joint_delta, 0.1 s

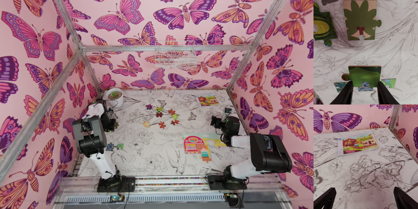R joints -8 87 21 41 1 2, 379 -357 94, 90 -13 -42, -16 -99 -3, 92. L joints 16 105 75 -62 1 18, 307 388 68, -4 -3 -100, -4 -100 3, 40. Camera -137 90 879, 63 -1 -77, -2 -100 0

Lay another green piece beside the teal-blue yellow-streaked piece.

L563497516489490558496
